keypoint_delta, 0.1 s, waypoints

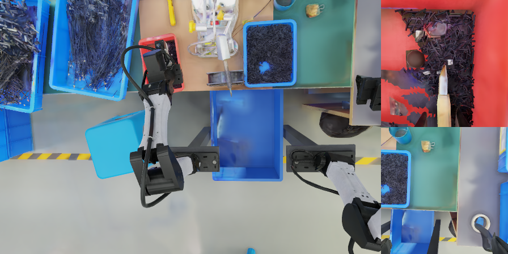R 330 709 27, -3 88 47, 100 -1 7, 92. L -228 999 72, -5 94 33, 99 -1 16, 24. Camera 1032, -15 98 -13, 99 16 0

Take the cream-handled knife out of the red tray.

R500500500 L500500500476500496524500504
